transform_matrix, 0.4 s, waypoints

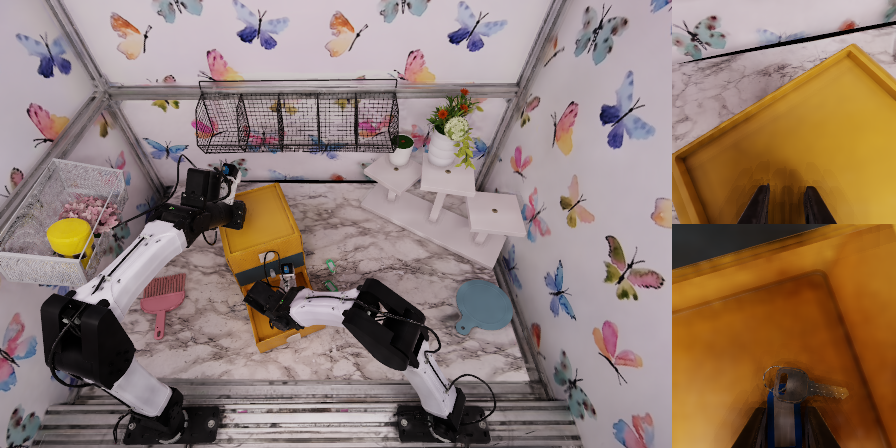R 290 58 21, 56 4 -83, 7 -100 0, 24. L 451 188 237, 71 -17 -69, -24 -97 -1, 21. Camera -117 -62 893, 62 0 -78, 0 -100 0
right matrix: 0.824 0.071 0.562 0.290 0.060 -0.997 0.038 0.058 0.563 0.002 -0.827 0.021; gripper: 0.024
left matrix: 0.666 -0.241 0.705 0.451 -0.171 -0.970 -0.170 0.188 0.726 -0.008 -0.688 0.237; gripper: 0.021

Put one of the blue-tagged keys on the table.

right matrix: 0.825 0.093 0.557 0.290 0.082 -0.996 0.045 0.061 0.559 0.008 -0.829 0.019; gripper: 0.017
left matrix: 0.727 -0.246 0.641 0.437 -0.190 -0.969 -0.157 0.192 0.660 -0.008 -0.752 0.211; gripper: 0.020
